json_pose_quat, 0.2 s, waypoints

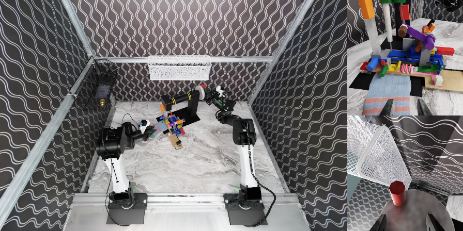R 627 -151 230, 57 74 34, 34 16 -92, 46. L 421 203 77, 53 -82 -21, -84 -54 0, 28. Camera -125 62 900, 63 0 -78, 0 -100 0
{"right": {"position": [0.627, -0.151, 0.230], "rotation": [0.750, -0.556, 0.137, -0.331], "gripper": 0.046}, "left": {"position": [0.421, 0.203, 0.077], "rotation": [0.301, 0.683, -0.370, 0.552], "gripper": 0.028}}

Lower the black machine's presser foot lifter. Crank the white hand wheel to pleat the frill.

{"right": {"position": [0.618, -0.173, 0.243], "rotation": [0.750, -0.543, 0.139, -0.350]}, "left": {"position": [0.413, 0.212, 0.081], "rotation": [0.307, 0.690, -0.368, 0.542]}}
